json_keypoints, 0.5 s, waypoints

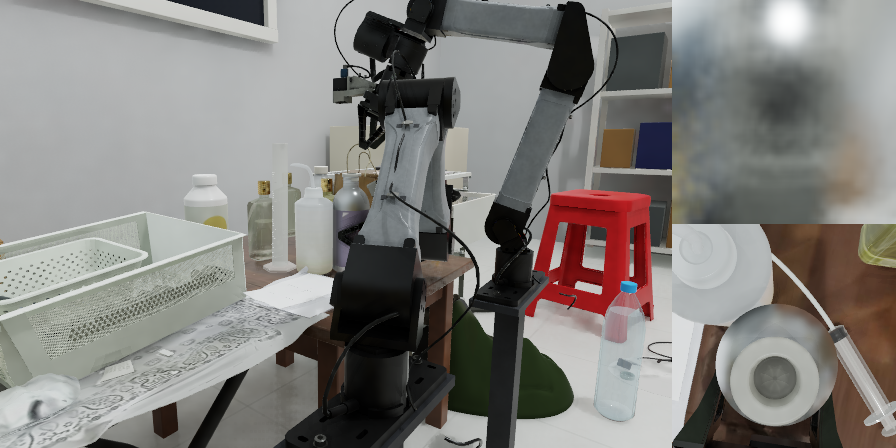R 262 -164 254, 41 9 -91, 23 -97 1, 55. L 290 -153 78, 100 6 -4, 6 -100 -1, 74. Camera -215 582 263, 59 -79 -19, -80 -60 0
{"right": {"points": [212.8, -174.9, 363.2, 253.7, -127.9, 254.0, 271.2, -200.5, 254.8]}, "left": {"points": [170.8, -159.9, 82.0, 293.3, -199.6, 77.2, 287.7, -105.8, 77.9]}}

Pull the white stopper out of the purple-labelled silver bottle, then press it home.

{"right": {"points": [216.8, -182.9, 366.3, 260.4, -134.5, 258.7, 269.0, -209.4, 254.9]}, "left": {"points": [170.7, -159.7, 82.0, 293.8, -208.6, 77.1, 287.1, -96.6, 78.0]}}
